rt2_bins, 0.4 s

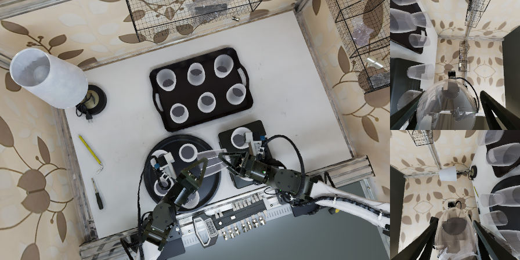R 226 -14 261, 62 78 -7, -12 0 -99, 64. L 228 47 273, 55 -83 -4, 5 -2 100, 94. Camera 254 64 974, 11 -3 -99, -29 -96 0

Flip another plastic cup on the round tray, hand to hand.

0 128 128 128 122 124 131 192 117 143 129 128 128 127 0
